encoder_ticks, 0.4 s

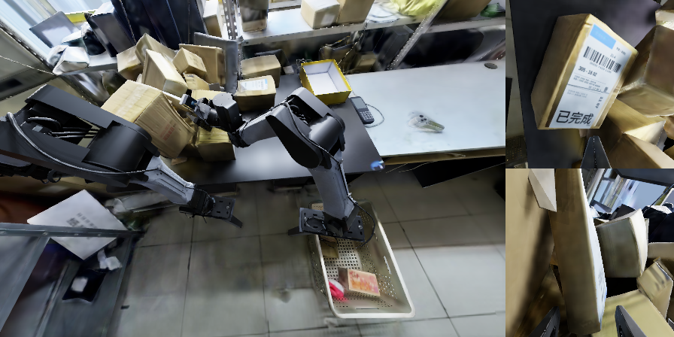R joints 57 126 79 48 -12 -26, 312 313 192, 36 93 1, 84 -33 43, 50. L joints 92 87 70 -62 30 -22, 75 532 147, 49 18 -85, 80 30 52, 0. Camera -86 -6 551, 44 13 -89, 15 -99 -7
2697,3485,2943,2596,1909,1754,50,3092,3038,2842,1341,2388,1799,0

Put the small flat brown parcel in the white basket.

2703,3515,2989,2613,1917,1752,46,3092,3038,2842,1341,2388,1799,0
